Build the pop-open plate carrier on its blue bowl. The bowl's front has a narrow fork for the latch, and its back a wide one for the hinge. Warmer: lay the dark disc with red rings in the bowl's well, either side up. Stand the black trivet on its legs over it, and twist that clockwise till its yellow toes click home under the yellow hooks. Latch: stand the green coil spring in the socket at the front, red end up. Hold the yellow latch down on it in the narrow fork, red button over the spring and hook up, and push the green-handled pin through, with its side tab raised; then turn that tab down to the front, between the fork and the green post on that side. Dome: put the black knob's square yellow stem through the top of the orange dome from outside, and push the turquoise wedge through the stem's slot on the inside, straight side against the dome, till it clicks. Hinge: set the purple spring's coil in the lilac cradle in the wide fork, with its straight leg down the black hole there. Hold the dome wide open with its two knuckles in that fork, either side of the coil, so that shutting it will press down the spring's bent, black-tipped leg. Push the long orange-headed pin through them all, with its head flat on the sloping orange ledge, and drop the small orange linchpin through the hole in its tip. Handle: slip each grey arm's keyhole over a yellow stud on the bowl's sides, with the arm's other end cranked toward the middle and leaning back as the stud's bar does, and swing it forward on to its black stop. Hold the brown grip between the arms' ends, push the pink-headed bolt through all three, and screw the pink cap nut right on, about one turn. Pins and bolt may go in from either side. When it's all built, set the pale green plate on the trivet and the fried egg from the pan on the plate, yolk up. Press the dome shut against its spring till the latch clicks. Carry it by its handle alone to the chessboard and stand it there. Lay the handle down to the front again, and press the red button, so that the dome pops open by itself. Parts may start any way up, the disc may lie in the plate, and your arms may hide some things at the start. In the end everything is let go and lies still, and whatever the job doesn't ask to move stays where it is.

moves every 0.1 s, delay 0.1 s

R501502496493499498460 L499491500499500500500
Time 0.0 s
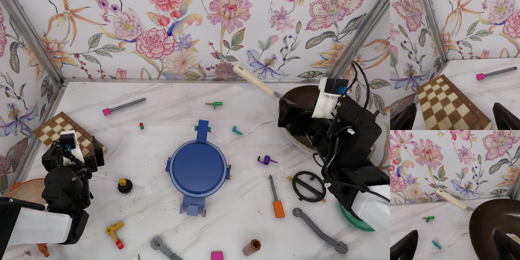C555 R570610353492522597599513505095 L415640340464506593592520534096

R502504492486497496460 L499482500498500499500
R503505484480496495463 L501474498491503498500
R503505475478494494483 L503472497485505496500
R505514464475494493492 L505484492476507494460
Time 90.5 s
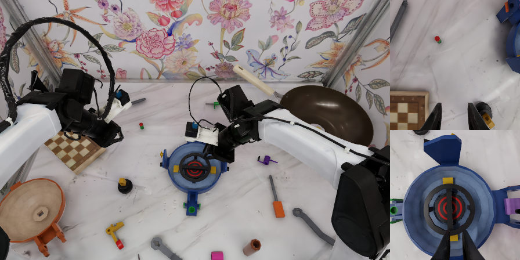C555 R510647336448586505511501599017 L446642349523591535580503440033

R532452501500505501500 L508515539496507505500
R533454498500505500500 L508517535495507505500
R536456497500505500500 L508522532493507505500
R537458495501504501500 L508525530492508505500
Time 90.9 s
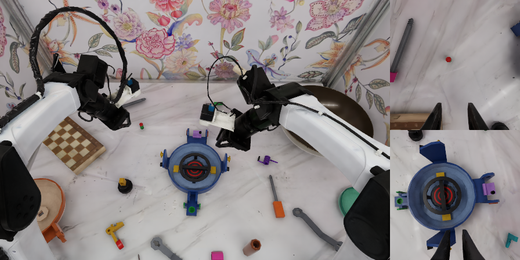C555 R519638339448585508518501598017 L448646362522592533577505436033

R539460495501504501500 L508527528491508506500
R540463493501504501500 L508530517492508505500
R540465493502504501500 L508531506492507505500
R540467491502504501500 L507532499492506504500
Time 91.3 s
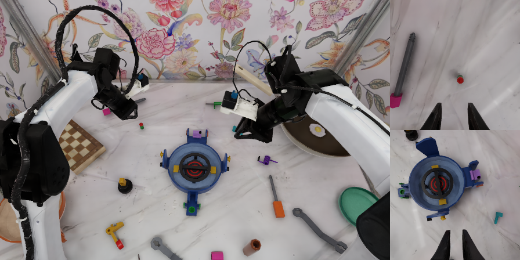C555 R531629340448585511525502597017 L450653374520594528572505431033

R542470490502505501500 L505522499494504503500
R542473489502505501500 L503515498496503502500
R542476488502505501500 L502508496496502502500
R541484486502506501500 L502505496497502502500
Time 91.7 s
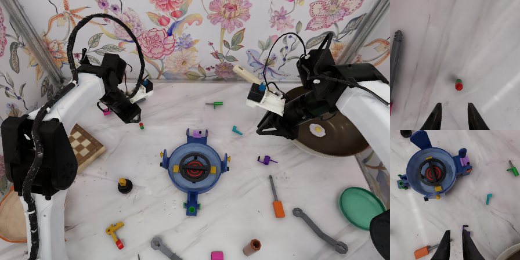C555 R545624340449584516533503594017 L451658374519595524570504429033

R540492484503507502500 L502505496497502502500
R536499482502506502500 L502508495496502501500
R523499486502504501500 L502508495496501501500
R511503492503502501500 L501506496
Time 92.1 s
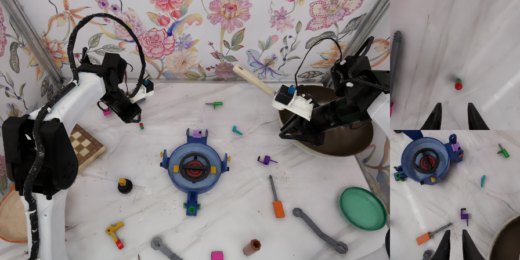C555 R561624336449584521543504590017 L452659374519596522569503428033

R503508493504502501500 L500502497
R502510492504502501500 L500499499
R502506495505502500500
R503501499506503500500
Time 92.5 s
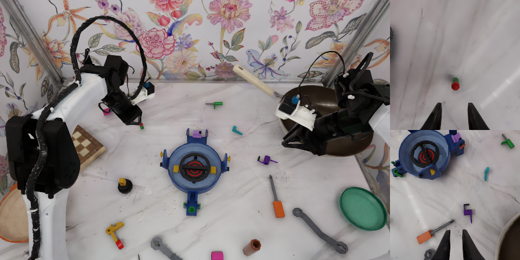C555 R561630334449584520544505590017 L452660373518596521569502428033

R503500500505503500500
R503500499504503500500
R503499499503503500500
R503500498503503500500
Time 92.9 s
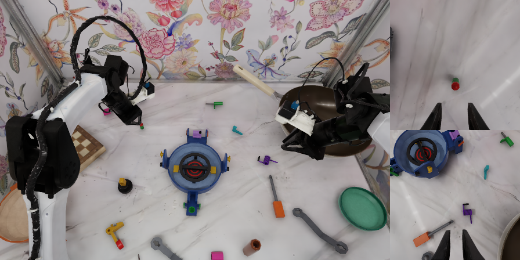C555 R562633333449583522545503589017 L452660373518596521569502428033

R503499498503503500500
R502496498503503500500
R502493499503502500500
R502492499503502500500
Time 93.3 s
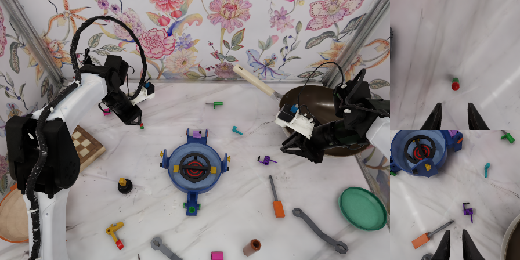C555 R562635333449583523546503589017 L452660373518596521569502428033

R502492498503502500500
R501492498
R501493498
R500496499
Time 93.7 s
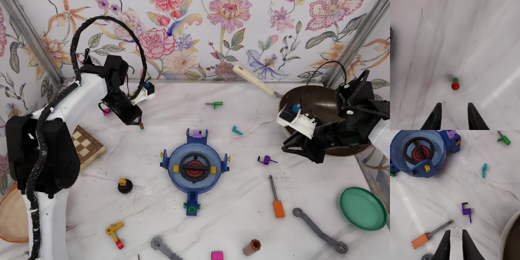C555 R562633333450582527548501588017 L452660373518596521569502428033

hold
hold
hold
L503505502503496498500
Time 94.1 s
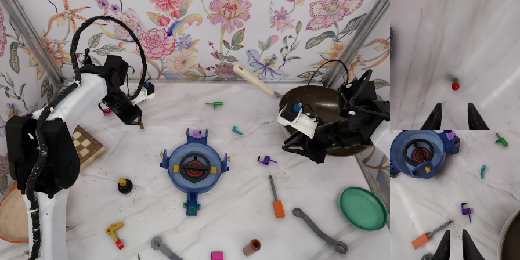C555 R562633333450582527548501588017 L452660373518596521569502428033

L505511504506492496500
L505510503505492496500
L506503507506494497500
L506495513507497498500
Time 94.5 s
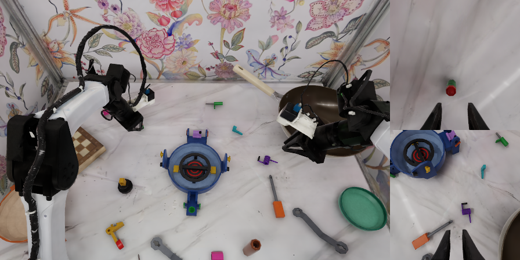C555 R562633333450582527548501588017 L452666372519596521573501431033

L505497511506498498500
L504500507503498499500
L503504504
L503507503
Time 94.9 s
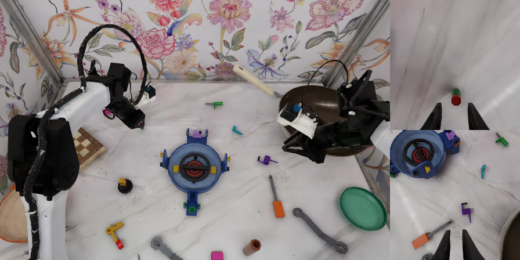C555 R562633333450582527548501588017 L453666375519594526574504433033

L503508502
L502509501
L502511500
L501511500
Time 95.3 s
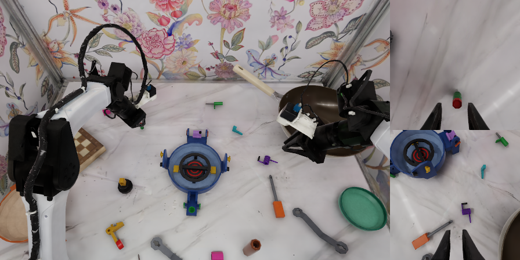C555 R562633333450582527548501588017 L454665376520594528574505433033

L501511499
L501511498
L501511498
L501511498498500500466
L501511498498500500466
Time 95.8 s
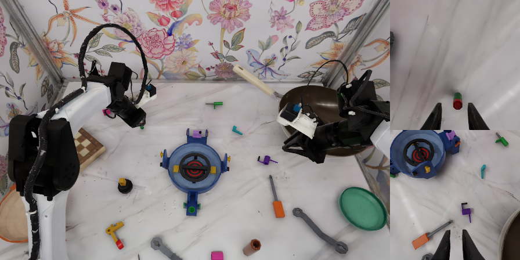C555 R562633333450582527548501588017 L454665376520594529574505433023

L500510498498500500486
L500507498
L500505498
L500504498
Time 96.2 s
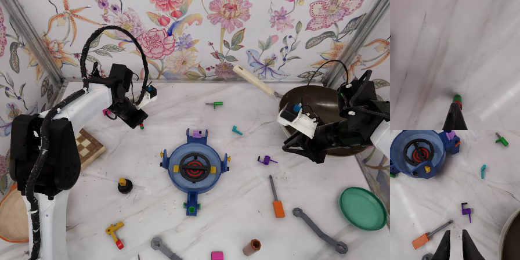C555 R562633333450582527548501588017 L454667376520594528574505433000

L500503498
L500503498
L500502498
L500502498
L500502498
L500502498
L500501498
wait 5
L500501499499500500538
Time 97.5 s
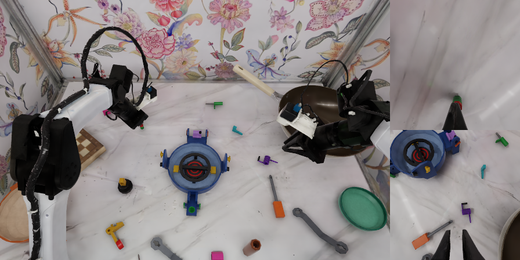C555 R562633333450582527548501588017 L454668376520594528574504433000

L500501499499500500538
L500501499499500500525
hold
L500494504
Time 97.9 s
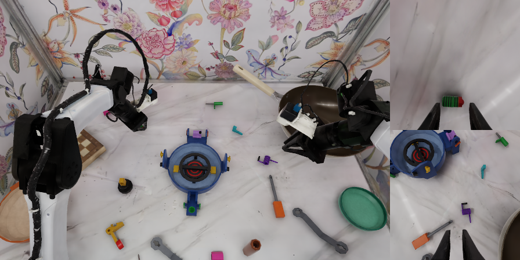C555 R562633333450582527548501588017 L454670374520595524574502433037

L500491505504500500500
L500491505504500500500
L496486499501500500500
L492480492499500500500
L491473490
L492466490
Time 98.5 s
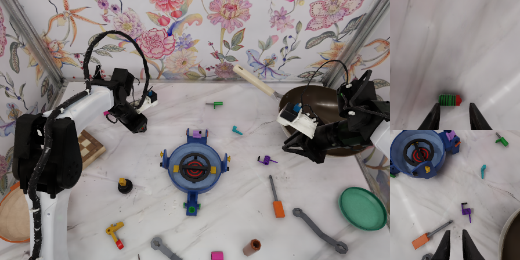C555 R562633333450582527548501588017 L454671373519596522574500433037

L492457498505500500500
L493453505508499499500
L494462507508500499500
L495470507507500499500
